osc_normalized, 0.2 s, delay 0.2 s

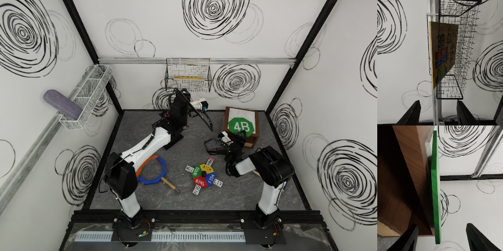R 411 -264 145, 85 -53 1, -2 -2 100, 61. L 485 69 387, 100 -7 -4, -3 1 -100, 49. Camera -137 52 894, 64 -1 -77, 0 -100 1

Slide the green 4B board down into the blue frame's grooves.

[0.001, 0.001, 0.000, 0.000, 0.000, 0.000, -0.28, 0.000, 0.000, 0.000, 0.000, 0.000, 0.000, -0.07]
